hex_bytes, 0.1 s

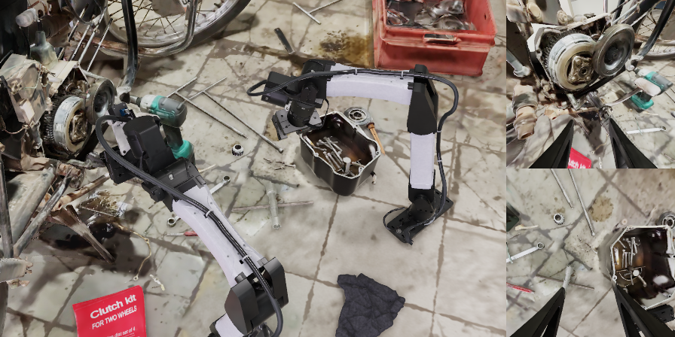R 101 1071 1028, -10 94 33, 92 -3 38, 65. L -285 875 784, -64 42 64, 75 16 64, 44. Camera 1261, 0 76 65, 100 0 0

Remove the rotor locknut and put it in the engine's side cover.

7117388957D57E78504AC88481C85482A8C6821AA1
